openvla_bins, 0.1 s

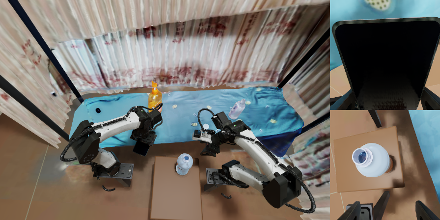R 195 199 839, -52 53 67, 16 -71 68, 69. L -117 176 890, -6 60 79, 94 30 -16, 80. Camera 1385, 2 -55 -83

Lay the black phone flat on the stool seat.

130 127 129 127 135 132 191 134 137 124 128 134 136 109
